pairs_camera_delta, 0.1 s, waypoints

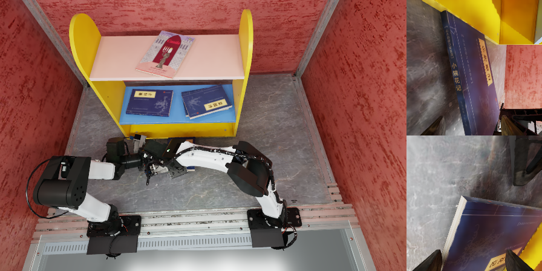R -113 117 910, -7 21 97, -37 -91 17, 62. L -185 88 944, 86 -12 49, 38 -49 -79, 54. Camera 919, -2 -49 -87

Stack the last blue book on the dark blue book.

R: position x=-6 y=-26 z=-11 rotation rx=+4.3 ry=-1.4 rz=+2.0 grip=-1 | L: position x=+5 y=+6 z=+15 rotation rx=+1.3 ry=+2.2 rz=-0.9 grip=+1
